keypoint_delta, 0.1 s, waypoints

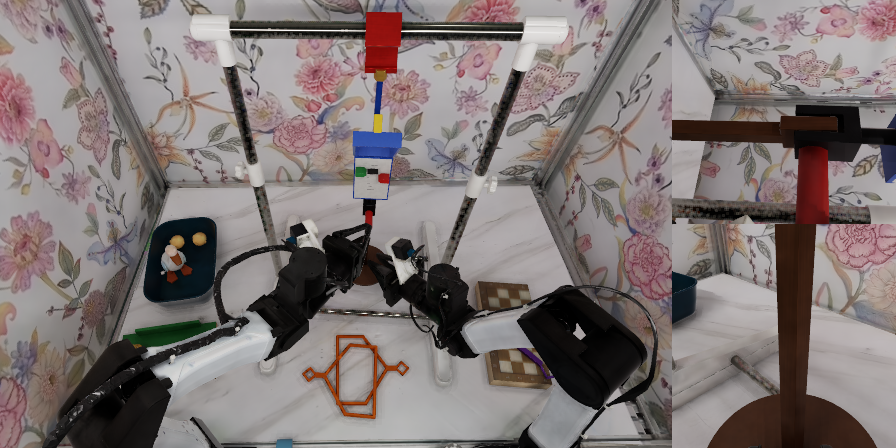R 86 738 499, -66 15 74, 74 1 67, 25. L 50 605 469, 59 6 81, 4 -100 4, 33. Camera 887, 0 77 64, 100 0 0

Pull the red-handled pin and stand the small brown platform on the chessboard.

R485499517499498500507498505 L511492517498494500501485503
